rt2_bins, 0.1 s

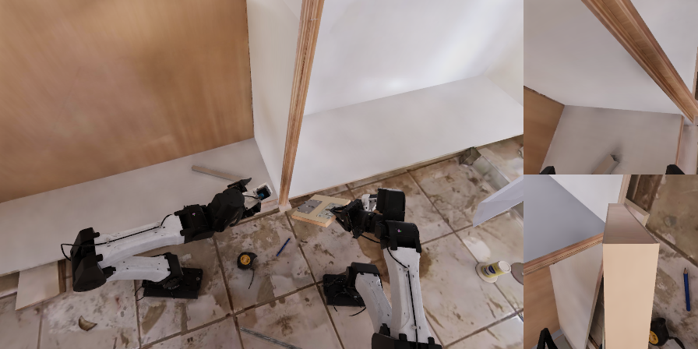R 177 -219 230, 50 57 -65, -54 -38 -75, 15. L 233 40 261, 79 -46 -40, -61 -53 -59, 65. Camera -184 4 992, 54 1 -84, 4 -100 1

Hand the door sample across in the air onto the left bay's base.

0 128 128 127 127 130 127 255 121 120 126 130 121 123 80
